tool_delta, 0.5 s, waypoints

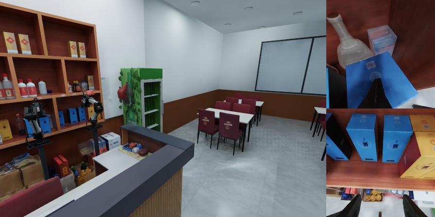R -1159 514 2166, -64 59 48, 60 0 80, 62. L -1531 532 1843, -43 46 78, 87 -1 49, 0. Camera 786, 0 24 97, 100 0 0

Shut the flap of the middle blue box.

R500500500500500500501 L463496509517489490500
